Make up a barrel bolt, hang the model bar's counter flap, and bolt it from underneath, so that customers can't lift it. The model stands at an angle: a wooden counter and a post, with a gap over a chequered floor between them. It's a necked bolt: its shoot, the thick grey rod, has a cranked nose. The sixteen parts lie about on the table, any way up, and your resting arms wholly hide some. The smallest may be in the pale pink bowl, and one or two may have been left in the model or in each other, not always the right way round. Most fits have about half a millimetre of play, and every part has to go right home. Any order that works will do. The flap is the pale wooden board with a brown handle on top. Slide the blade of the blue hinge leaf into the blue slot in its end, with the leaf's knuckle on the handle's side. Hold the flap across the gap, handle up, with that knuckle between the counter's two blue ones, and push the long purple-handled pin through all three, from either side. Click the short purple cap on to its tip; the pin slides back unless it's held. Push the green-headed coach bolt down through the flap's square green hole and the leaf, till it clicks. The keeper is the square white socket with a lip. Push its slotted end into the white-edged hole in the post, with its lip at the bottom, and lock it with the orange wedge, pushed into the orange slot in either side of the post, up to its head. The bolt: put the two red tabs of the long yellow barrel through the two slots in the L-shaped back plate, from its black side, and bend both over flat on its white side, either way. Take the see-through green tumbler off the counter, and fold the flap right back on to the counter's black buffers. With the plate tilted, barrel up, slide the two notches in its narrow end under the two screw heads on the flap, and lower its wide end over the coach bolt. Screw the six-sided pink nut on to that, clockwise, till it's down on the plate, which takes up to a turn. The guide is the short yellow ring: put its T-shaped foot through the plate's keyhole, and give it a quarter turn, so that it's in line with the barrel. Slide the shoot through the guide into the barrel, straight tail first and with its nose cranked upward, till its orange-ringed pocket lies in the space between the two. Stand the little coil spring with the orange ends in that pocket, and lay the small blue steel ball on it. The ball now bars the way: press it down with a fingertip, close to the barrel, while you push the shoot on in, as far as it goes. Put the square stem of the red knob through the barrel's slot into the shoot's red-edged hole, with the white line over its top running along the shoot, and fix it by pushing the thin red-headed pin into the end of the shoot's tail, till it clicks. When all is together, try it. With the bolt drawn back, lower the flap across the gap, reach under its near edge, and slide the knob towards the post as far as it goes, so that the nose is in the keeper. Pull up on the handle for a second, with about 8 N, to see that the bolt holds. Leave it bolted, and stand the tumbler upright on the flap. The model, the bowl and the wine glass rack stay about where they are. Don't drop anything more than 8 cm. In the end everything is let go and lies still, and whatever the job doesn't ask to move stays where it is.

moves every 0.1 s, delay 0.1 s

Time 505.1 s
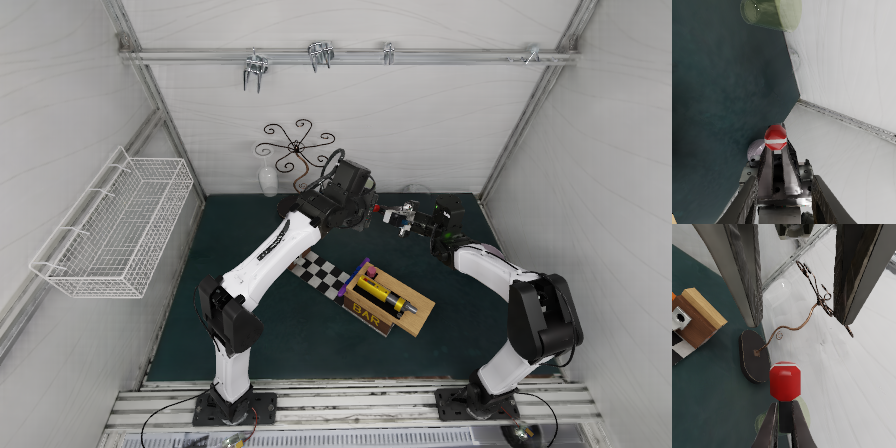C549 R531653399415510552526423558009 L526643389547562563525422557037

R502494498
R502497499
R502498499
hold
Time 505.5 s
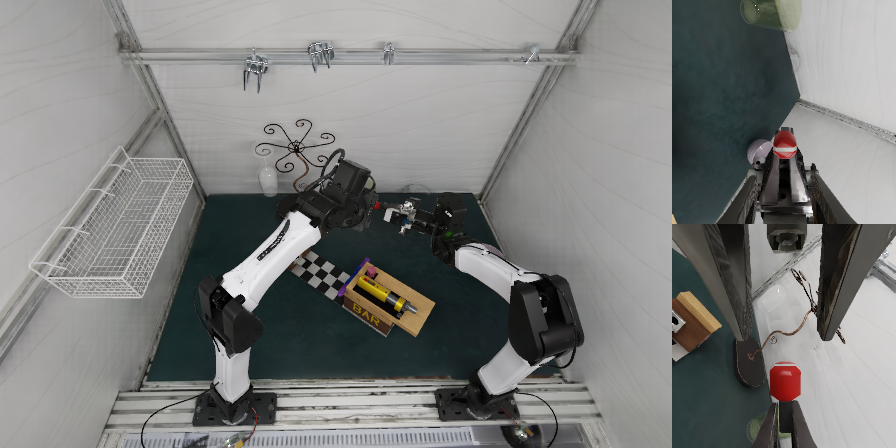C549 R531650399415508552526421555009 L526643389547562563525422557037

R501502500
R501503500
R501503500
R501503500
R501504501
R501504501
R501504500
R500504500 L504504506
R500504500 L507507510501499500500
R500503500 L509510514
